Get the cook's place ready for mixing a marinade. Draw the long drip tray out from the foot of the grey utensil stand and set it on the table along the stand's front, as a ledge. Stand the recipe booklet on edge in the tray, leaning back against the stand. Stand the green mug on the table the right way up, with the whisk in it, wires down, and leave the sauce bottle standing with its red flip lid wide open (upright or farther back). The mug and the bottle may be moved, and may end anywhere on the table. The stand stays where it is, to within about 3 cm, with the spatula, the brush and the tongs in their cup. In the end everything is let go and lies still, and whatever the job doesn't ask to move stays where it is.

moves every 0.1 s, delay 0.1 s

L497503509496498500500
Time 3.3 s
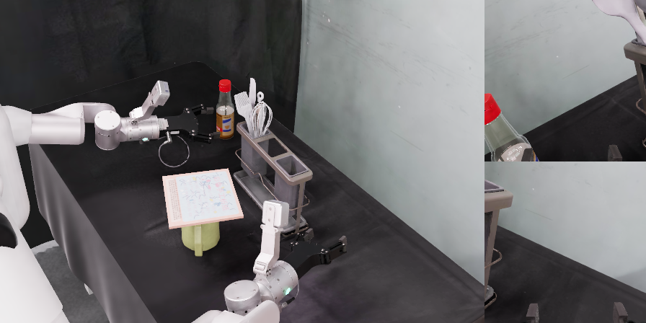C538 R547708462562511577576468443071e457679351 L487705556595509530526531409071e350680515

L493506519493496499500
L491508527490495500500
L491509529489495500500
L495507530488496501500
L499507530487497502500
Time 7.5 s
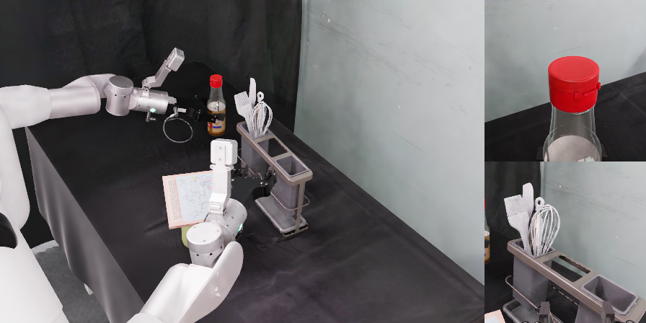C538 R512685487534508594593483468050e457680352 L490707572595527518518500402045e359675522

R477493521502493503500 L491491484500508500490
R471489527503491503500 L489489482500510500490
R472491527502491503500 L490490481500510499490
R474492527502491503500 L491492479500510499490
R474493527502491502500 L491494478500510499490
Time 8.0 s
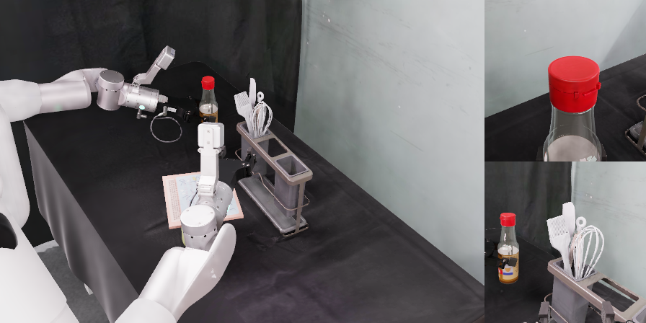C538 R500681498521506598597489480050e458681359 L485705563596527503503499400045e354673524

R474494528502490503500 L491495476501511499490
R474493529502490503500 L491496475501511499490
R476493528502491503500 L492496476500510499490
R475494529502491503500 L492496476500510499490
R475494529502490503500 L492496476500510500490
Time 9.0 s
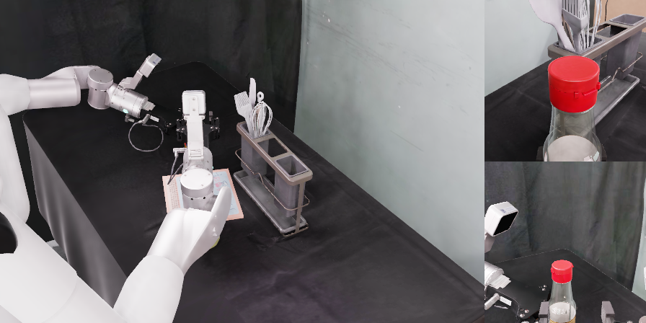C538 R479677522493501600600497507050e461682379 L477703543592527473472500404045e347670526

R491497512500496501500 L497496491500504499490
R492497509500497500500 L498496493500503500490
R494498508500498500500 L499496494500503500490
R494499507501498501500 L499496495500503499490
R494499507501498501500 L499495495
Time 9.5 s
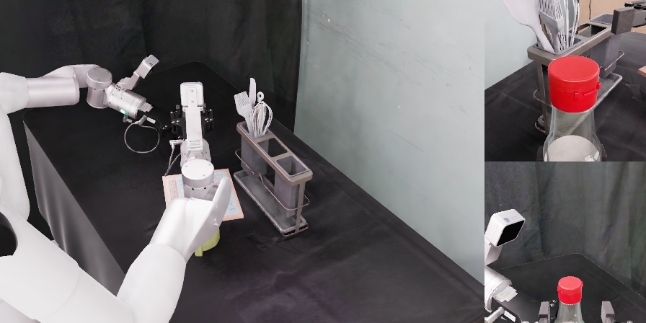C538 R476675527487501599599499513050e462681384 L476702539590527467466499406045e347669527

R494499507500498501500 L499496496500502499490
R494498506500497500500 L499496495
R496498504 L500496498
R499499502 L500496499
L501497500
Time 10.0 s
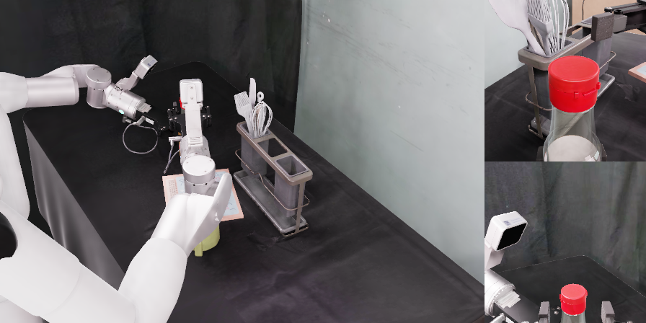C538 R474675529484500599599499516050e462681387 L475702537590527465463500407045e346669527

L501497501
R498499500 L501497501
R498499500 L501497501
L501497500
L501497500
L501498500
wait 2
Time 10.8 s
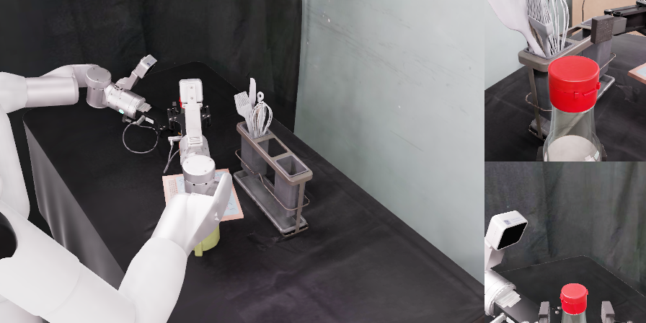C538 R474675529484500599599499516050e462681388 L475701537590526465464500407045e346669527

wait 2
R499501510
R498502517
R498501517501500501500
R500501514
R499502512
R499501510
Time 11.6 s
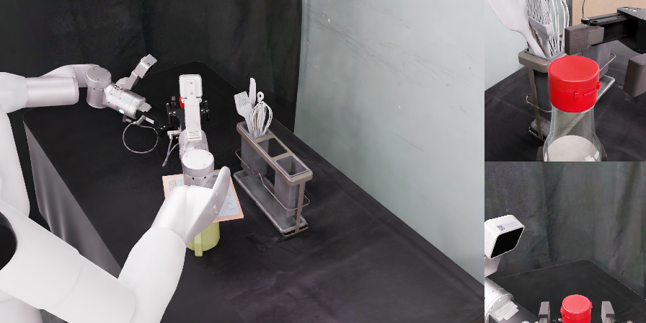C538 R472675536484499599599500516050e462680393 L475701537590526465464500407045e346669527

R501501507e506495505
R502501506e507494504
R502501506
R502502507
R500500507
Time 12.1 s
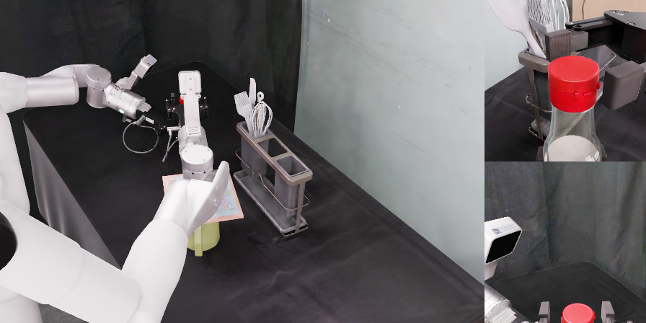C538 R472675539483499599599500517050e463678396 L475701537590526465464500407045e346669527

R501500504
R502500501
R502501500
R502501500
R502501500
R502501500
R502501500
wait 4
R501500500500500500472
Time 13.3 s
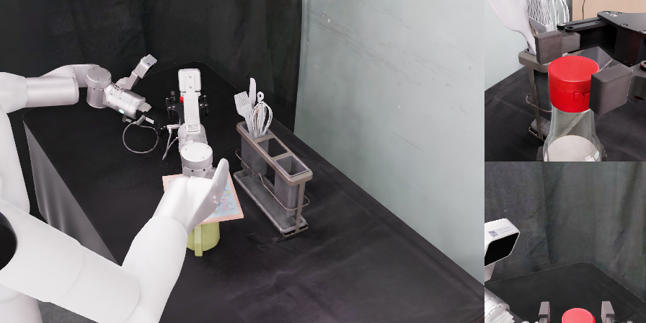C538 R472675541484499599599500516050e463678398 L475701537590526465464500407045e346669527

R500500500500500500472
R500500500500500500481
R499500500500500500492
R499500500500500500492
R499500500500500500492
R498499499501500492490
R498498499502500484490
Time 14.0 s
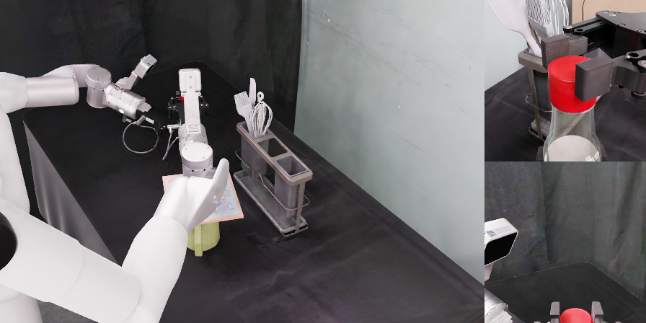C538 R472675541484499599599498516030e463677398 L475701537590526465463500407045e346669527

R497498499503499480490
R497499500503499480490
R497499500503500481490
R496499499503500481490
R496499499503500481490e512491497
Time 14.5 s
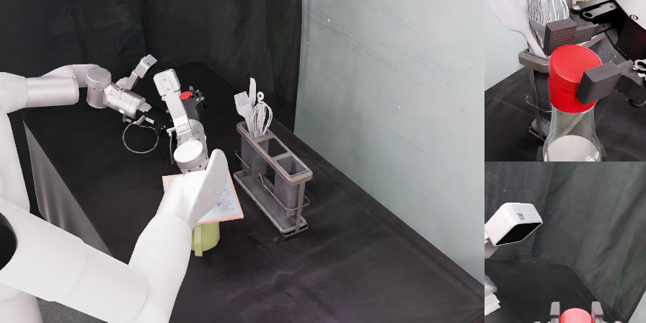C538 R471674541484499599592464515030e467675397 L475701537590526465464500407045e346669527

R496500499503500480490e512491497
R496500499503499480490
R496500499503499481490
R496501499503500481490
R496501499503500480490
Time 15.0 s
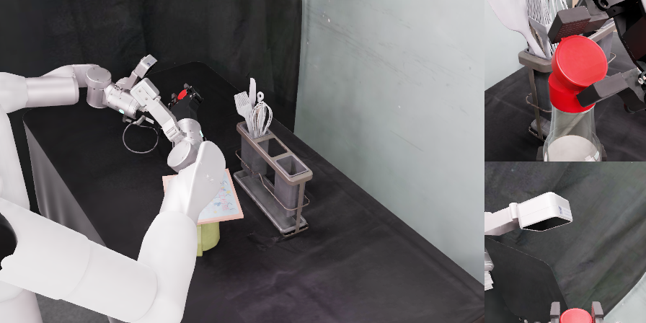C538 R469673540484499599574434511030e472672396 L475701537590526465464500407045e346669527

R496502499503500481490
R496502499503500481490
R496502499503500481490
R496503499502500481490
R496503499502500480490
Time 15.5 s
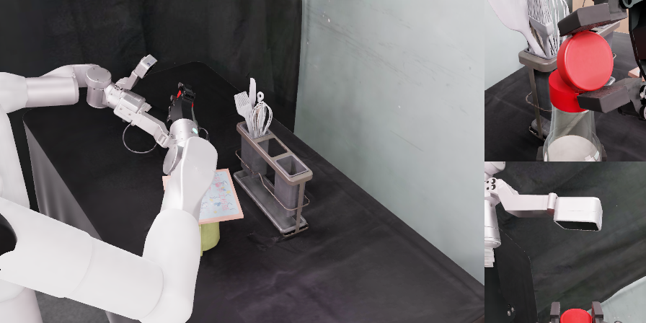C538 R468673540484498599546412506030e475669395 L475701537590526465464500407045e346669527

R496503499503500480490
R497504499503499481490
R497504499502500481490
R497504499502500481490
R497505499503500481490
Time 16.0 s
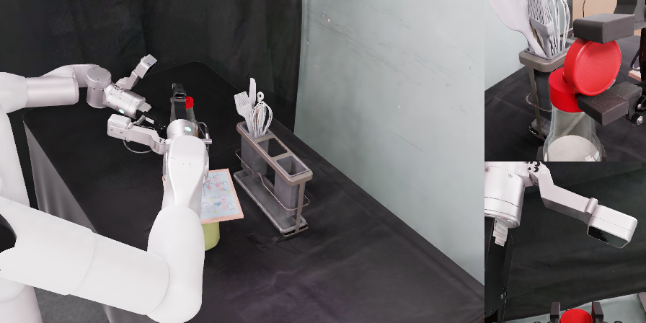C538 R466674540484499599512401501030e477666395 L475701537590526465464500407045e346669527

R497505499503500480490
R497505499502500481490
R498505499502500481490
R498506499503500480490
R499505499501500489490
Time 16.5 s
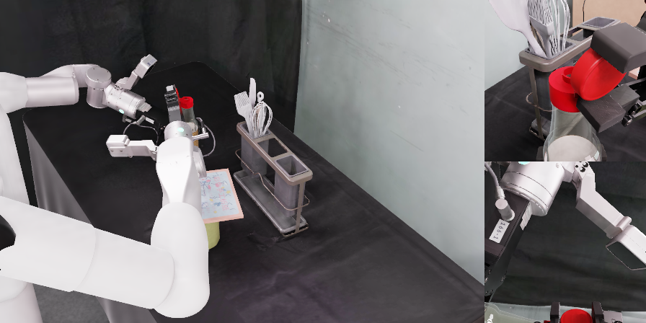C538 R465675540484499599477403495030e480663396 L475701537590526465464500407045e346669527

R500504499
R500503499
R500503499
R500503499
R500503499
R500503500
R500503500
R500503500
R500503500
R500502500
R500502500
R500502500
R500502500
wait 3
R500502500500500500514
R500502500500500500511
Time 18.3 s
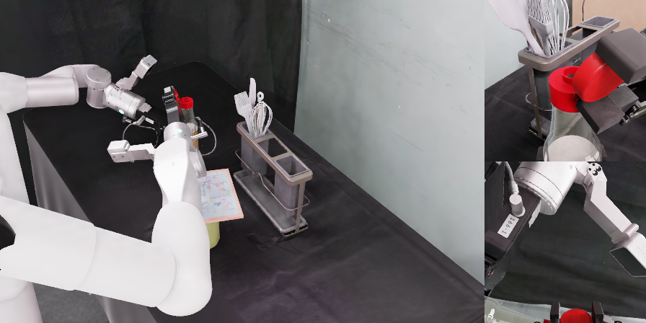C538 R465675539483499599472404494031e480662396 L475702537590527465464500407045e346669527

R501501500500500500508
R502497501
R502496501
R502496501
R502497500 L501501503
R501497500 L501502506
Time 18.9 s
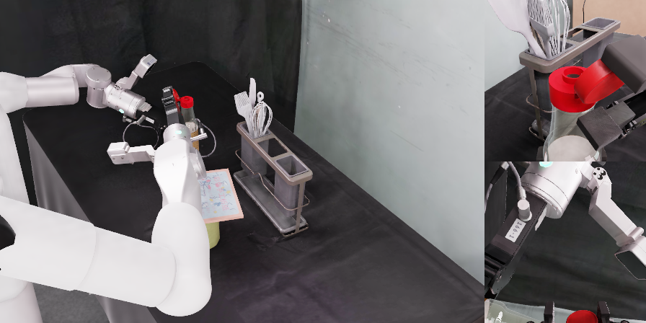C538 R464676539483500599472404495041e480662396 L475701537590526465463500407045e347669527

R501499500 L501503514
L500505519
L499505528
R498498500 L498506533
R498498500497500521500 L498507536500497501490
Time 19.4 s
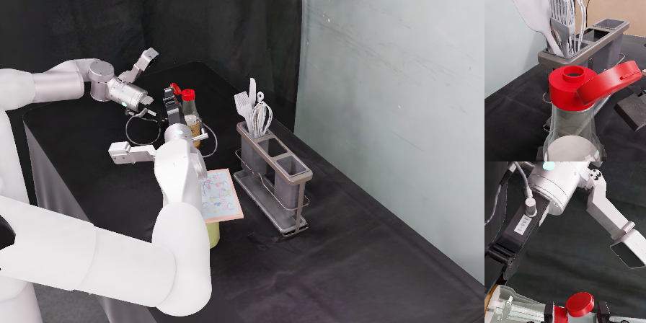C538 R465676539484500599471404495041e480663396 L475701546590525464463500407045e351668529

R499498500493500542500 L498508535500495501490
R498499500493499546500 L496509535499493502490
R497498501494499544500 L495508538499492502490
R499500501495500531500 L496507528500494501490
R498500500495500530500 L496509528500493501490
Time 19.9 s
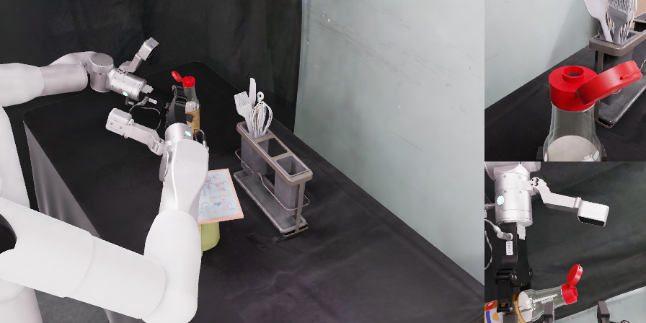C538 R465676539483500599537407506041e475668395 L474702563593525473472500404045e356667531

R498500500494500537500 L496513530499492501490
R497499501496500531500 L495512528500493501490
R498499501496500526500 L496515520500494501490
R499500501496499524500 L497517516499494501490
R499499501497500521500 L497518513499495502490
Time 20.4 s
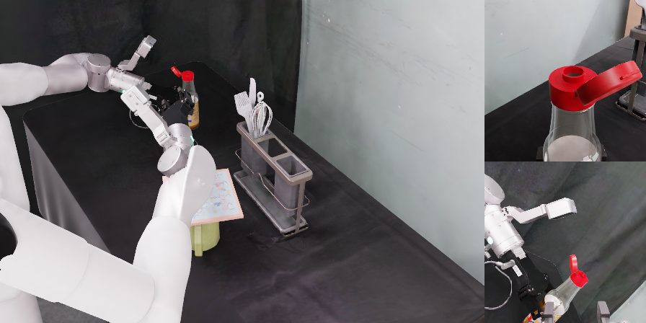C538 R465676539483500599579440513041e470674394 L473706575595525483482500402045e360666531

R499500501497500517500 L498514511500496502490
R497500500498499513500 L498512509500496501490
R498499500499500511500 L498512506499497501490
R498500501499500506500 L498510503
R497499501498499513500 L498509501
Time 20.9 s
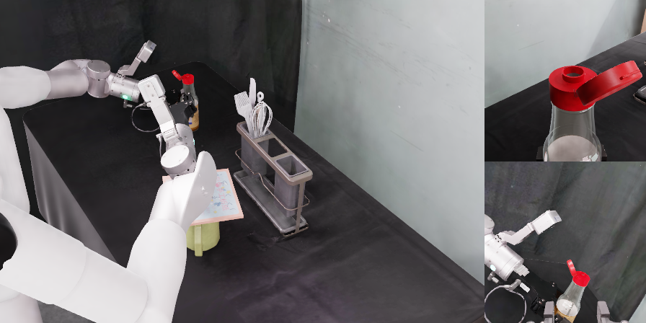C538 R465676539484499599591462515041e466676395 L472710580596525489489500401045e363667530

R498498501497499522500 L499510500
R499500501496500525500 L498513499
R498501500496500525500 L499513499
R498499500498500515500 L499511499
R498499501500500504500e501499500 L499507499
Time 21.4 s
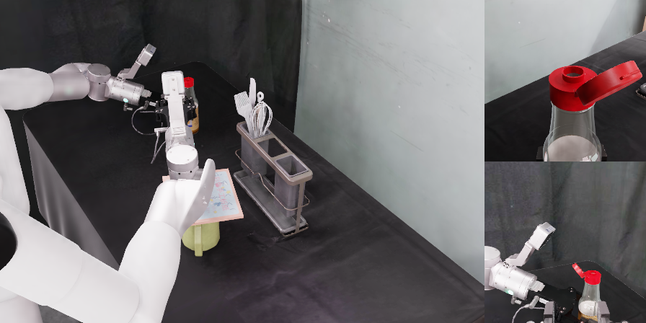C538 R465676539484499599599497516041e463679395 L472713580596525489489499401045e365667530

R498498501e504497500 L498506499
L498506499
L498506499
L498505498
L499504499
